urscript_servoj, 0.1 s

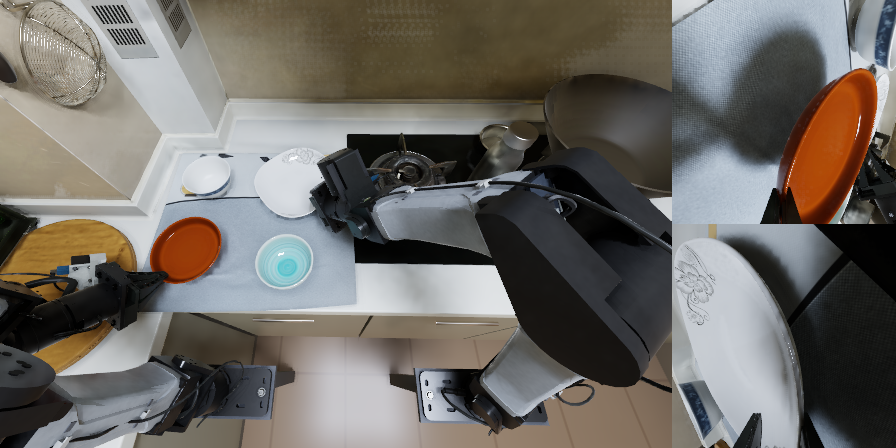R joints 37 108 56 7 -2 88, 371 59 43, 53 45 -71, -54 -46 -70, 24. L joints 67 85 39 -51 46 9, 186 354 63, 63 -36 -68, 59 -34 73, 3. Camera 39 10 554, 48 2 -88, 1 -100 -1
servoj([0.6478, 1.8905, 0.9799, 0.1208, -0.0397, 1.5273]) # right
rq_move(189) # right
servoj([1.1670, 1.4772, 0.6804, -0.8915, 0.8090, 0.1610]) # left
rq_move(246) # left

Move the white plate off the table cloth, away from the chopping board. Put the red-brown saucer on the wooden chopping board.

servoj([0.6470, 1.9306, 0.9830, 0.1350, -0.0420, 1.5284]) # right
rq_move(191) # right
rq_move(255) # left
